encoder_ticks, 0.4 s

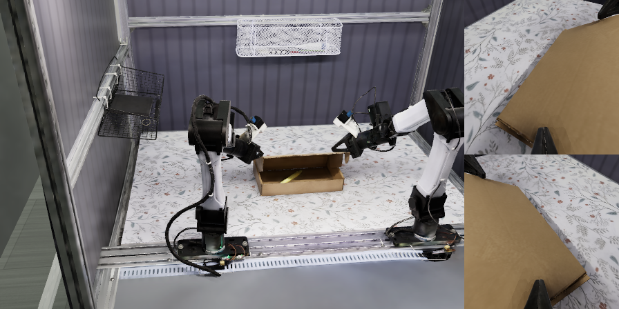R joints 11 84 41 0 -41 -30, 332 -128 120, 42 75 -51, 86 -50 -3, 0. L joints -11 83 39 1 41 29, 329 131 114, 42 -75 -51, -86 -51 3, 0. Camera -997 331 889, 86 -7 -50, -8 -100 0
2176,3003,2509,2049,1586,1704,0,1919,2992,2494,2064,2516,2380,0

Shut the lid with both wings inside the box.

2236,2983,2460,2035,1722,1732,0,1859,2969,2448,2051,2379,2352,0
